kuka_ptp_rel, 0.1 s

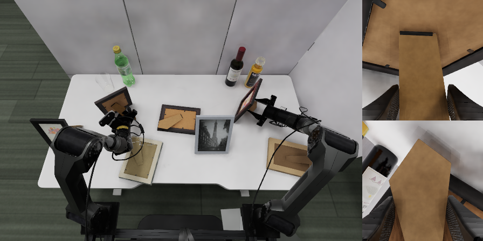R joints -25 130 -70 87 57 4, 475 -325 61, 64 62 -44, -75 38 -55, 50. L joints -21 115 -36 -38 -53 -24, 423 273 66, 87 20 -44, 44 -73 52, 46. Camera 3 -5 848, 44 2 -90, 3 -100 -1

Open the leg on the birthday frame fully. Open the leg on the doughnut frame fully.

R: PTP_REL {A1 -0.08, A2 0.05, A3 0.06, A4 0.27, A5 0.07, A6 -0.13}
R: GRIP(8.3)
L: GRIP(1.3)
